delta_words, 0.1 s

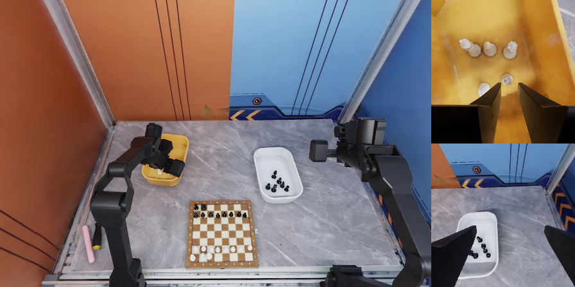R 361 580 480, 0 62 78, 100 1 -1, 86. L -203 823 568, 14 94 30, 92 -1 -39, 20. Camera 878, 0 76 65, 100 0 0

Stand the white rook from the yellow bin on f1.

R tipaway 0 L left 1 down 2 near 2 tipaway 0 open 1
